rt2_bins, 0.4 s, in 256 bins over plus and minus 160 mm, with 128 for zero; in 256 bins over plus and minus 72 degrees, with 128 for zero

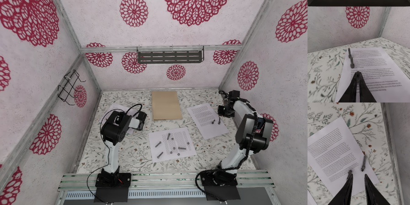R 397 -428 93, 32 -8 -94, -26 -97 -1, 27. L 385 321 52, 44 86 -25, 89 -45 2, 7. Camera -125 61 880, 63 0 -77, -1 -100 -1

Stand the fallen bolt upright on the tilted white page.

0 146 114 112 136 153 125 180 128 128 128 128 128 128 255
